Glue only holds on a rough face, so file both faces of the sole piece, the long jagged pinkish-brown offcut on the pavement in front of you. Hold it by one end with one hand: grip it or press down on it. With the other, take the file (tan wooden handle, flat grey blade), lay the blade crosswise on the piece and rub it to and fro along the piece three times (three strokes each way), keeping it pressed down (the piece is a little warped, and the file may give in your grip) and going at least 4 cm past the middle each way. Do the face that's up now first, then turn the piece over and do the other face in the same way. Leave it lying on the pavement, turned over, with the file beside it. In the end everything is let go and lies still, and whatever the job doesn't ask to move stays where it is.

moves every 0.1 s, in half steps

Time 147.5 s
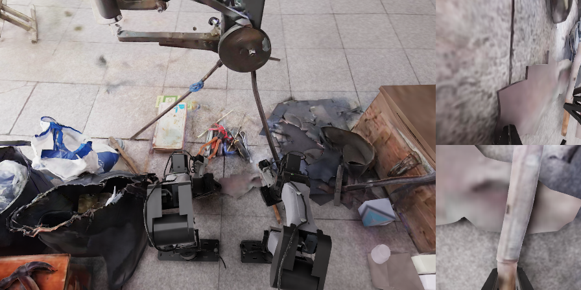C559 R545728333488596525592501539017 L502730342571566524568426500000

R500482502 L513500481490484498500
R500482506 L522486491492486490500
R496458508504484498490 L518488493494490490500
R494434508502470496490 L512490495496492492500
R490424502502456496490 L504492498496492494500
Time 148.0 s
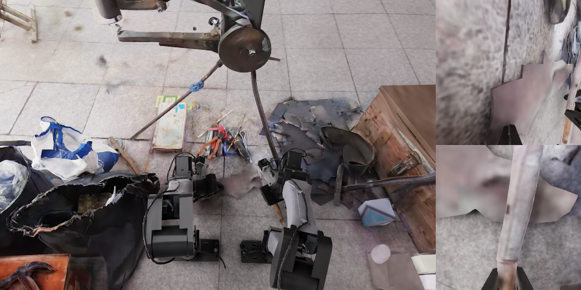C559 R545726333488597522590501543017 L504729342571565526567426505000

R484432491500450496490 L502490498498494496500
R475450471496446498490 L502486498498494496500
R470458465494444500490 L502484496498496496500
R468460467498442500490 L500484496496496496500
R467464469498440502490 L500484494496496496500
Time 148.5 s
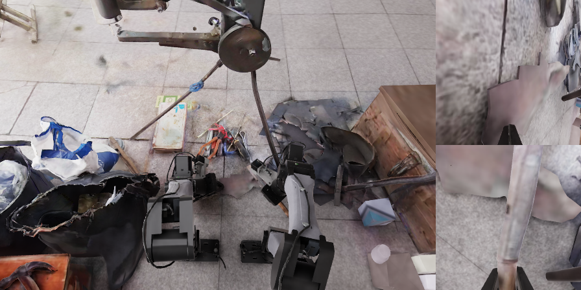C559 R543717330486598515572499570017 L504728342571565527566425506000

R463470470500440504490 L502482496496496496500
R463474470500442506490 L502478498
R463478470500442508490 L502478498496496496500
R461482474502442508490 L502476500496496496500
R459488476502442510490 L502474500496496496500
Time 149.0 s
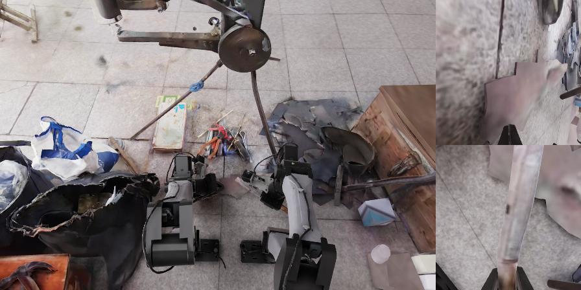C559 R539716325483598507544501590017 L504727341571565527566425506000

R459492476502442510490 L502472502
R459502476500444510490 L502474500
R459512474498444510490 L504474500
R457528472497444512490 L504476498
R459540474495444512490 L504474498
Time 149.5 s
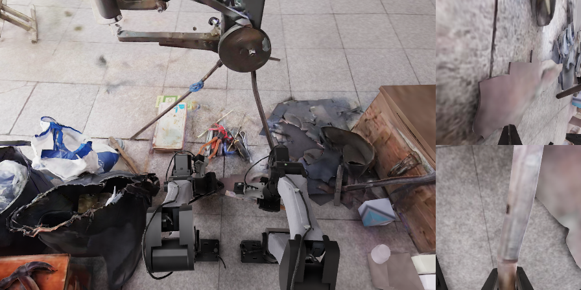C559 R534719322481598501511502599017 L504724341571565527566425506000

R461546484497450512490 L504478500496498496500
R466540498501460512490 L504480500
R468534503503468512490 L504482500
R472528505503474512490 L504484498
R472524503503478512490 L504482498
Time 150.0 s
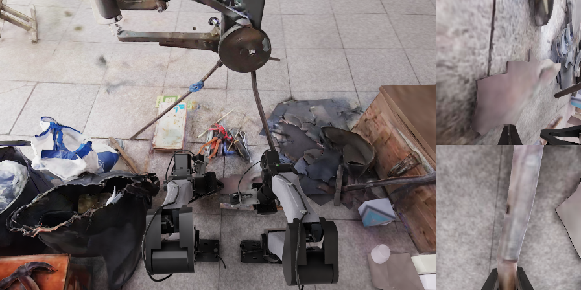C559 R531726321481598494489504599017 L504723341571565527566425507000

R476516499500486510490 L504482500
R478514497500490510490 L504482502
R482514495498494510490 L504482502
R484512493498496510490 L504482502
R484514493496496510490 L504482502
